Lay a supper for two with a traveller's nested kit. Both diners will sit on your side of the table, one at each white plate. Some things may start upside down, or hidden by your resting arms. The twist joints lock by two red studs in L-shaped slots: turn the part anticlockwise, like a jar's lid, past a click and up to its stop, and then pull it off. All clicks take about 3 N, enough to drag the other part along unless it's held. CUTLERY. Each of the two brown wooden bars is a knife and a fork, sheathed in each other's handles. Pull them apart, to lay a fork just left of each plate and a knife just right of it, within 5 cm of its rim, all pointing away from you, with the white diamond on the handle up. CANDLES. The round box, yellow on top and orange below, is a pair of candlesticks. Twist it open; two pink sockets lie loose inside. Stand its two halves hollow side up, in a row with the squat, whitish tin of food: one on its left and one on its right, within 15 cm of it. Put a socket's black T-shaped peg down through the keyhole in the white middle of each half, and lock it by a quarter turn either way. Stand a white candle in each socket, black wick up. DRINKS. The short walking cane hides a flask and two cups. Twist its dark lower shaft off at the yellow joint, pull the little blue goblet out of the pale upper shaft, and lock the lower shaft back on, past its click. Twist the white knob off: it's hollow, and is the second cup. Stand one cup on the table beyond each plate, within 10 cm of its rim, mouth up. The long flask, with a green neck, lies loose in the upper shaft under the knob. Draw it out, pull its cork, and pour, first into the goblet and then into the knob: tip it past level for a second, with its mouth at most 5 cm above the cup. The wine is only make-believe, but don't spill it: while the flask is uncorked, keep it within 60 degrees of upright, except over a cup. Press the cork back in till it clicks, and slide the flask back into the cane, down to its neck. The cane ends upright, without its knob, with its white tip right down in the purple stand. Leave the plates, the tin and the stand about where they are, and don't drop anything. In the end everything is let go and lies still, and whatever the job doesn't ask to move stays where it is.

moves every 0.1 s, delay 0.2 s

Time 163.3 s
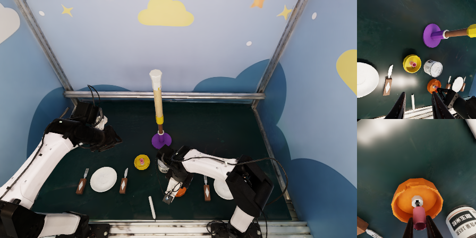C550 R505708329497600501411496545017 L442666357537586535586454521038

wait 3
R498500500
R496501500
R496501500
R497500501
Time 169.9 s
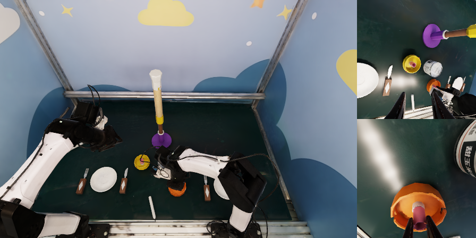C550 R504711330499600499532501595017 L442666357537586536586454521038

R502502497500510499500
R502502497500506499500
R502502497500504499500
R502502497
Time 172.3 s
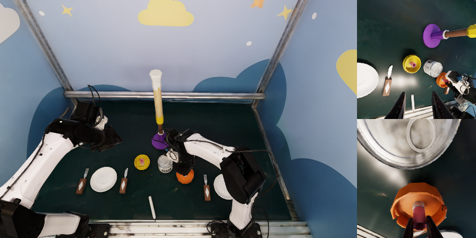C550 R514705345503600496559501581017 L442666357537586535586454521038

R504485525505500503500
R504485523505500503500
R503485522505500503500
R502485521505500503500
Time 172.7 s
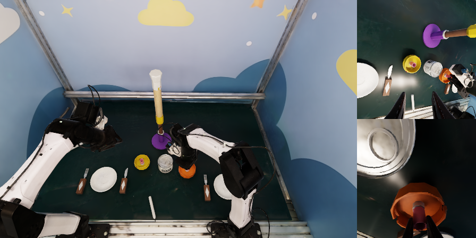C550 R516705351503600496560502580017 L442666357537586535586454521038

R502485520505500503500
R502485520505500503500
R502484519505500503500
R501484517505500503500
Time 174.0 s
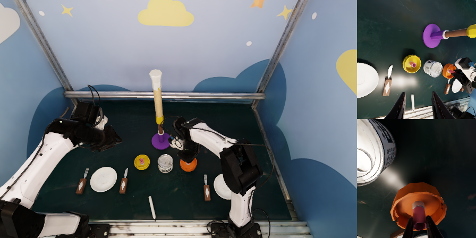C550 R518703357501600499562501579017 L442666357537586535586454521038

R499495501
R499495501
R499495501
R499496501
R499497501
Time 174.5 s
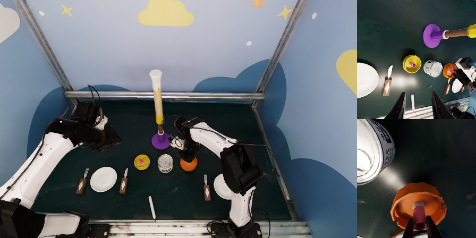C550 R518702357500600499561501579017 L442666357537586535586454521038

hold
hold
hold
R499508501
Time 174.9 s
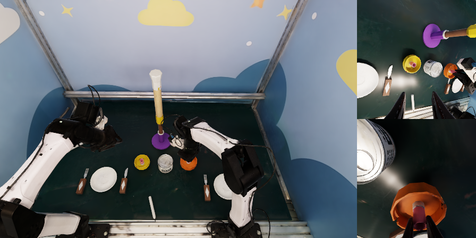C550 R518702358500600500561500579017 L442666357537586535586454521038

R499514501501500500500
R499519502
R500519500
R501519499
R501520498
R502522497
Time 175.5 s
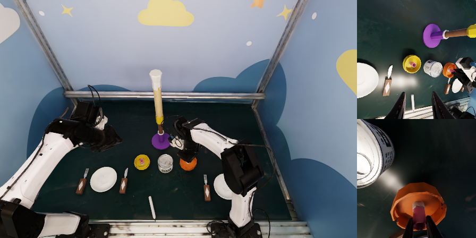C550 R517703358499600501561500579017 L442666357537586535586454521038

R502522496
R502522497
R502523497498500498500
R502521497497500498500
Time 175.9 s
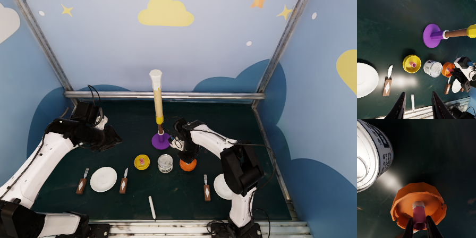C550 R517705358498600502561499579017 L442666357537586535586454521038

R503519497497500498500
R503518496497500497500
R503518495497500497500
R503518495496500497500
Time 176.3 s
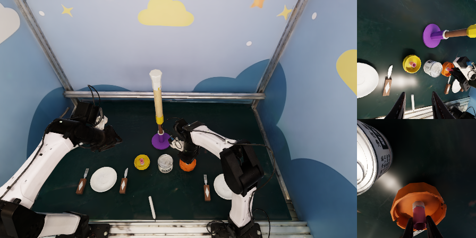C550 R517706358498600503561499579017 L442666357537586535586454521038

R504518495496500497500
R503516496497500497500
R502511497
R501504499
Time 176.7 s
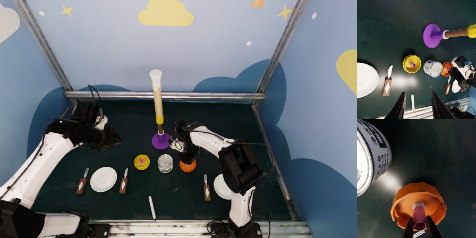C550 R518710357499600500561500579017 L442666357537586535586454521038

hold
hold
hold
R500500500500500500540 L500500500500500500517
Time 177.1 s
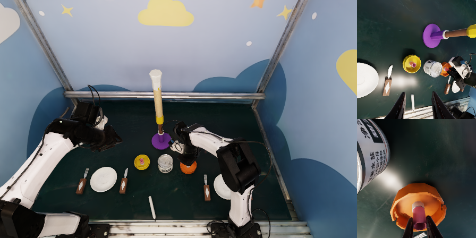C550 R518711357500600500561500579017 L442666357537586535586454521038

R500500500500500500540 L500500500500500500517
R500500499499500500527 L500500500500500500509
hold
hold
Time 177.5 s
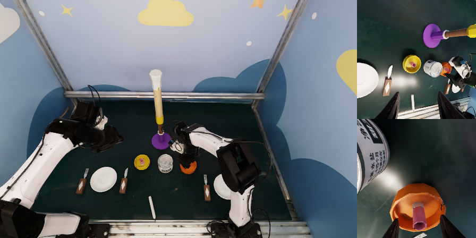C550 R518711357500600500561500579057 L442666357537586535586454521055

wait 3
R500495500 L503497503503502499500
R500490501 L505495506507504499500
R500476500 L510490513514507497500
R499462500 L515484518520511495500
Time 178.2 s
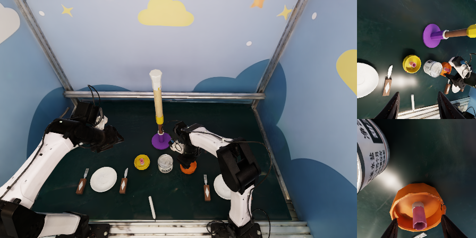C550 R518711357500600500561500579059 L442666357537586536586454521055

R492458507505500508500 L519476521525513494500
R487458512510499514500 L520469523528514493500
R481460516514498519500 L521465523530515493500
R477461522516498523500 L521464523530515493500
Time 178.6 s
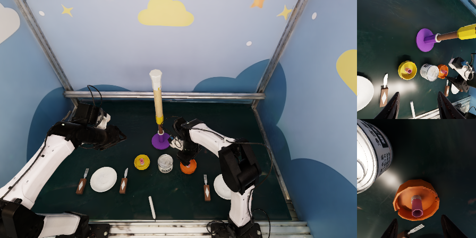C550 R517703359498600501561500579059 L446665362544578544585448507055

R476465525518497525500 L522464522531516493500
R476469525518497526500 L522462521532516493500
R477469524519496526500 L522462519532516494500
R475465525520496526500 L521460518533516494500
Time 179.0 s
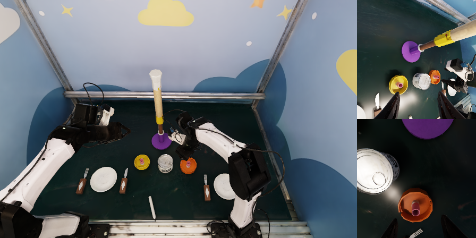C550 R512696363480597514561502579059 L451661368555565553581444485055

R475461526522496527500 L521460517533516494500
R475459527522495527500 L520460516533516494500
R476457527523495527500 L519460516533516495500
R475455527524495527500 L519462516533516495500
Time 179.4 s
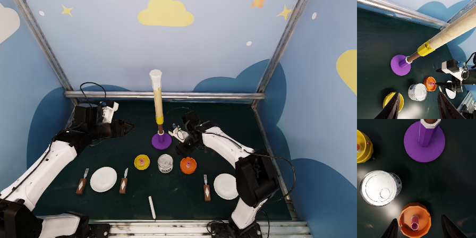C550 R508692368461589525560503580059 L456656373565549558575445462055

R475453527525495528500 L519465517533516495500
R475449527526495529500 L519467516533516495500
R476446528527496529500 L519467515533516495500
R477444527527496530500 L518466514534516495500
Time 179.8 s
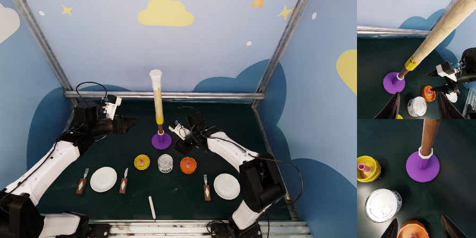C550 R504688373444575536557503582059 L461650377575531558565453441055

R479445524526497529500 L517468514533516496500
R481447522525497528500 L516472514532515496500
R482448521524497528500 L516472514531514496500
R483450521523497527500 L516469513531514496500
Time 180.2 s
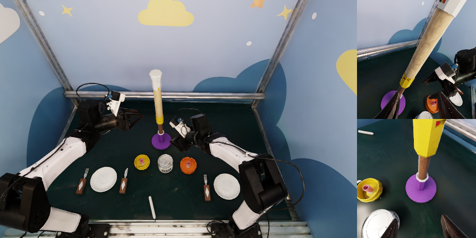C550 R500684378432558545556502582059 L465647382583517553555463425055

R486457517519498522500 L512467508527510496500
R488463515517498520500 L510462507527510496500
R489464513516498518500 L509462505526509496500
R490465512516498517500 L509465506525508496500
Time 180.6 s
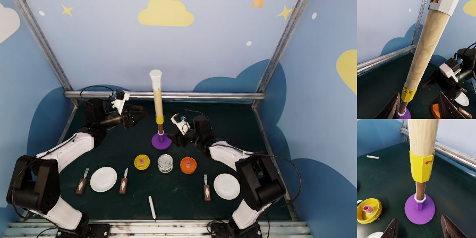C550 R496678383423537552556502583059 L469647387589505545544476414055

R492467510515498516500 L508471505521507497500
R493470508514498515500 L507474505519506497500
R494472507512498514500 L506474505517505497500
R495474507511498512500 L506476506516505497500
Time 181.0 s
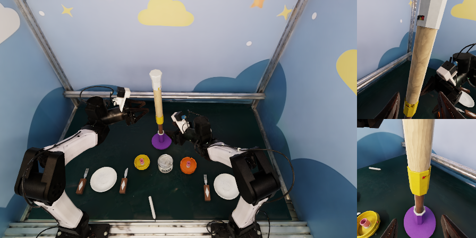C550 R494675386419525554556503583059 L471644390592497538537487408055

R495475506511498511500 L505479505514504497500
R497476504510498509500 L504481503511503498500
R498476502509499508500 L502482500509501498500
R499476501509499506500 L502482499507501498500
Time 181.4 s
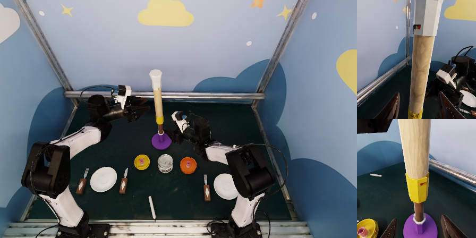C550 R492675388418518554555504583059 L473642392594492534533494406055

R500477501509499506500 L501482500507500498500
R500479500508499505500 L501483500506500498500
R500480500508499505500 L501486500505500499500
R500483500506499504500 L501492500503500499500
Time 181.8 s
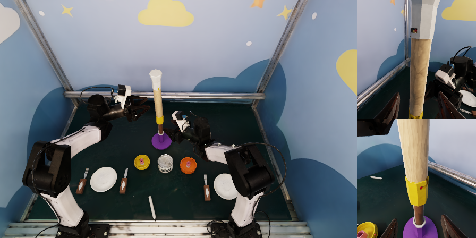C550 R492673388417515554555504583059 L473640391594490532532498405055

R501486500505499503500 L501497500
R501490500504499502500
R501493500
R500496500
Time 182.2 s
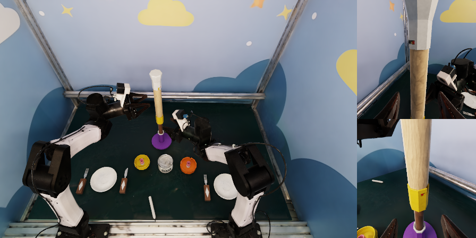C550 R492670388416511554554502584059 L473637391594489532532500405055

hold
hold
hold
L509500504499498500500
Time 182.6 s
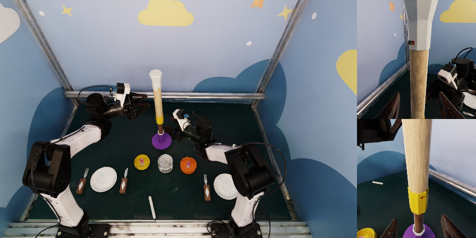C550 R492669388416509553554501584059 L473637391594488532532500405055

L516499507
L521499509499497500500
L516502508498497500500
L513504508498497501500
L510504508499497501500
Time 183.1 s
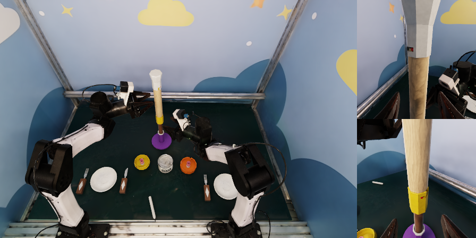C550 R492669388416509553554501584059 L477636392594487532533500406055

L511502507
L512502504
L511502504
L510502504
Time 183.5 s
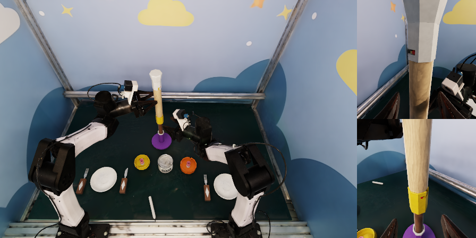C550 R492669388416509553554501584059 L481636394593488534534499406055

L510502504
L508503504
L506504503
L504504502
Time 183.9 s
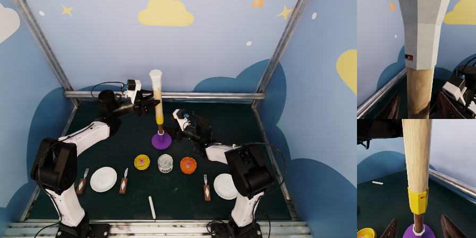C550 R492669388416509553554501584059 L484635395593487534535499406055

L502504502
L502503501
L503503501
L502503501
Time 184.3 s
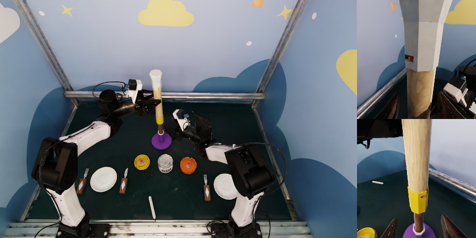C550 R492670388416509553554501584059 L484636395593488535535499406055

L502502501
hold
hold
hold
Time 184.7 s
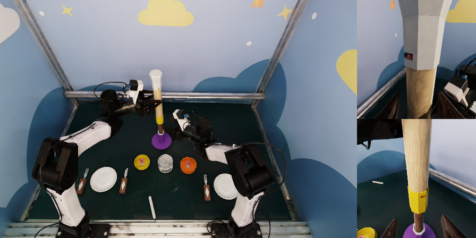C550 R492670388416510553554501584059 L485636395593489535535499406055

hold
L500499499501500500460
L500499499501500500460
L500499499501500500463
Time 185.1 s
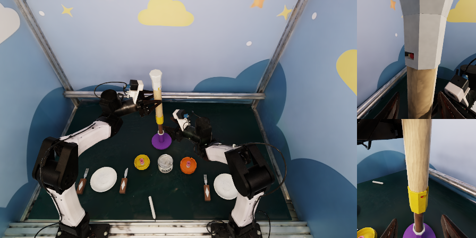C550 R492670388416510553554501584059 L485636395593489535535500407037

L500499499500500500469
L500499499500500500469
L500499499500500500469
hold
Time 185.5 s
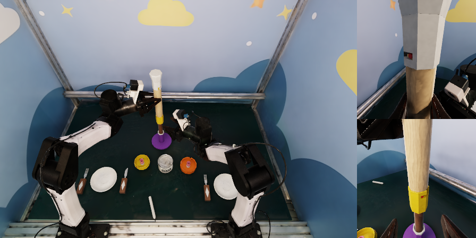C550 R492670388416510553554501584059 L485636395593489535535500406031

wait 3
R500499501500497501500
R500500503500494501500
R499500504501487502500
R497503505501482502500
R495512507500479502500
R494519506498477501500
R486518505498481501500
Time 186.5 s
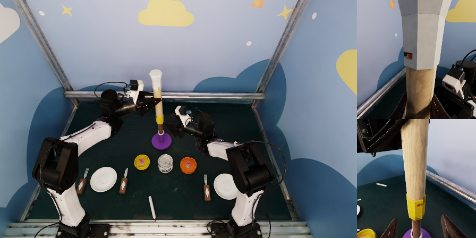C550 R493666391410505544544500590059 L485636395593489535535500407031

R481514503499486501500
R478513501498490500500
R480514501498492500500
R482516500497494500500
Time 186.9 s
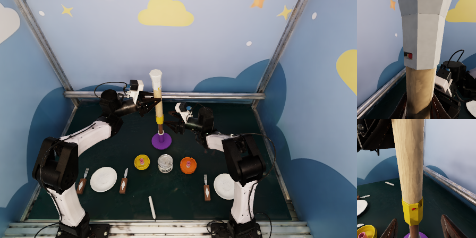C550 R490667395405503533533499595059 L485636395593489535536500407031

R484518500496495499500
R486518501496496499500
R485517502496497499500
R485518501496497499500
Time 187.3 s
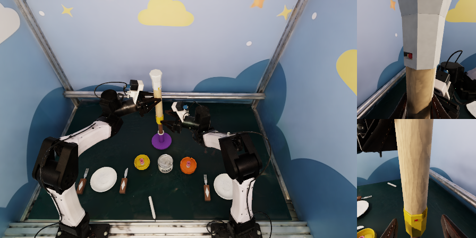C550 R486666395404502529529498596059 L485636395593489535536500407031

R485520501495497499500
R488520502495498499500
R491520503495499499500
R493519502495499499500
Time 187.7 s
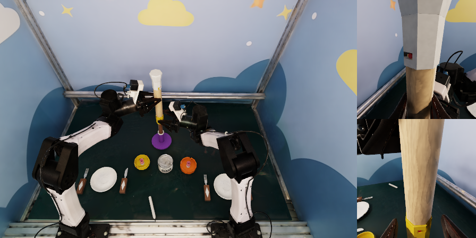C550 R483666395404502527527497596059 L485636395593489535536500407031

R494518502495499499500
R494518502495499499500
R494518502495499499500
R495516501495499499500
R497510500497499499500
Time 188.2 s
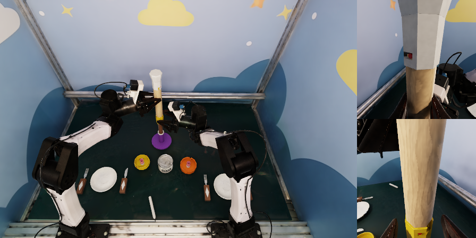C550 R482668395404502527527499596059 L485636395593489535536500407031

R499502500
hold
hold
hold
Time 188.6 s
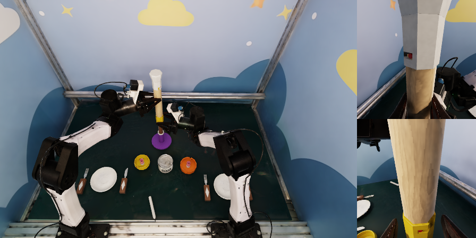C550 R481670395403503526526501597059 L485636395593489535536500407031

hold
hold
hold
R501500500500500500491
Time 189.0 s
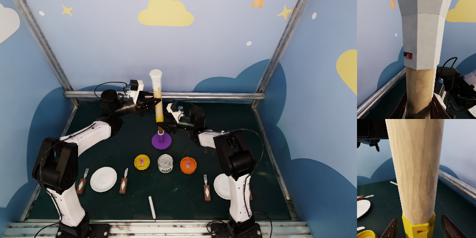C550 R481671395404504526526502597059 L485636395593489535536500407031

R501499500501500500491
R500499500501500500482
R500499500501500500482
R501499500500501500482
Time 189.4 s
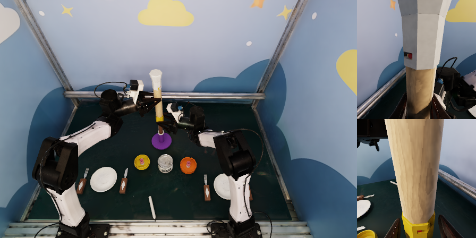C550 R481671395404504526526502597048 L485636395593489535536500407031

R500499500500500500482
R501499500500500500482
R501499500500500500491
R501500500500500500491
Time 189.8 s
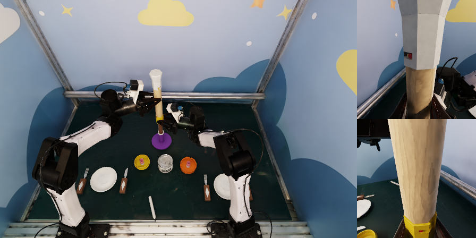C550 R481671395403504525526502597033 L485636395593489536536500407031

R501499500500501500491
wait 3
R501502500 L500500500500496500490
R501505500498500500490 L500500500500493500490
R501505500 L498500503500485500490
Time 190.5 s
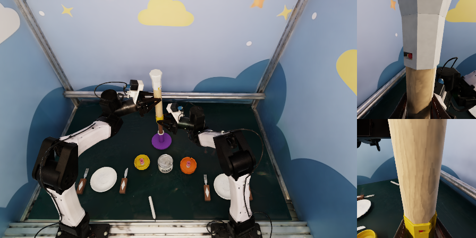C550 R481671395403504525526502597033 L485636395593489536536500407031

R500504500 L497500506499480500490
R500504499 L495500509499476500490
R500504499 L494501512498474500490
R500504500 L491501513498473500490
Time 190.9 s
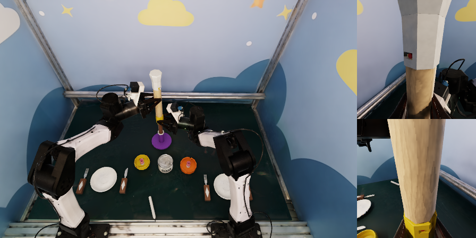C550 R481671395403504525525502597033 L485636396585489551551500414031

R500504500 L489501514498473500490
R500504500 L489501512499473500490
R500504500 L489501511500472500490
R500504499 L490501508501474501490
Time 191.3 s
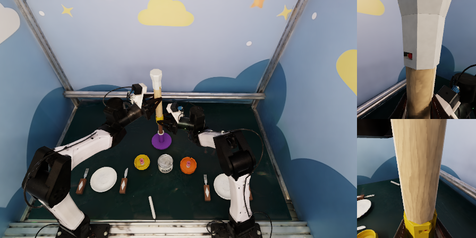C550 R481671395403504525525502597033 L484636397574490567567499426031

R500504499 L492500506501477501490
R500504499 L491500506500479501490
R500504499 L491500506500480501490
R500504499 L490499506500480501490
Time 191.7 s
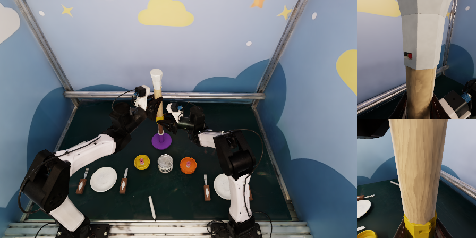C550 R481671395403504526526502597033 L484636397558491581582500442031

R500504499 L491499505501480501490
R500504499 L491499504501481501490
R500504500 L491498505500481501490
R500504500 L494497504501483501490
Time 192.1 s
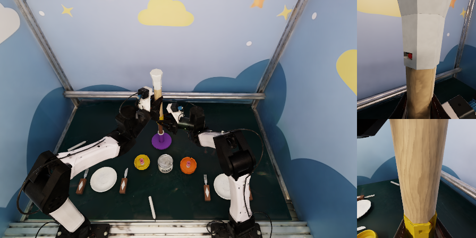C550 R481671395403504525525502597033 L484636397542491590591500458031

R500504501 L497497504501485502490
R500503502 L501497505501490502490
R501503503 L505496505501494502490
R501503504 L507496505501498501490
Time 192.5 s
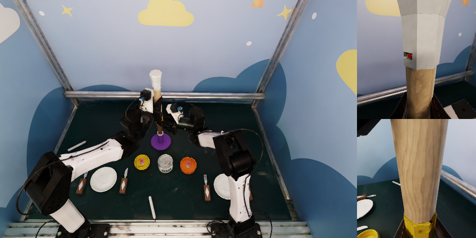C550 R481671394403503523524502597033 L483636396532491594595501468031

R501503504 L509495505501501501490
R501503503 L509495505502503501490
R501503503 L508494505502505501490
R501503503 L507492504502506501490
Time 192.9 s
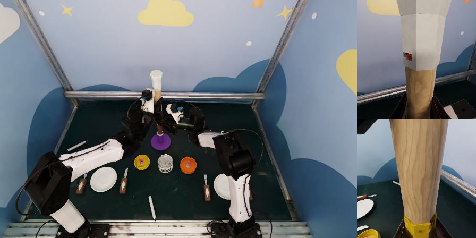C550 R481671394403503523523502597033 L483636396531492595595502469031

R501503503 L507490505501507500490
R501503502 L503488506501504500490
R500503502 L498486506501500499490
R500503501 L501483504501501499490
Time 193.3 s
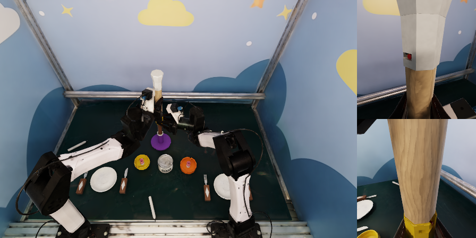C550 R481671394403503524524503597033 L484636396534493594594503466031

R500503501 L504480502502502499490
R500503501 L504480502502502499490
R500503501 L502477502503502498490
R500503501 L500475503504501497490
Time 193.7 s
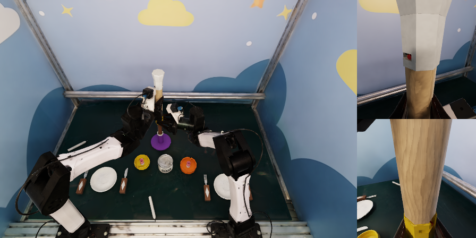C550 R481671394403503524524503597033 L484636397535496594594504465031

R501503501 L499474502504501497490
R501503502 L499471502505501496490
R501503502 L499468501506501495490
R501503501 L500467501507501495490
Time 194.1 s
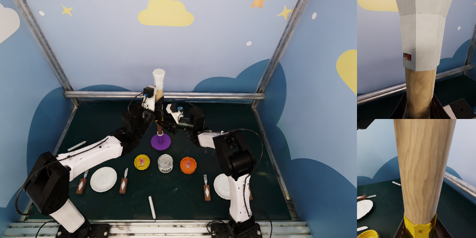C550 R481671394403503524524503597033 L485636397535498594594505465031

R501503501 L500467500507501495490
R501503501 L499467500507501495490
R501503501 L499467501507501494490
R501503501 L499467501507501494490
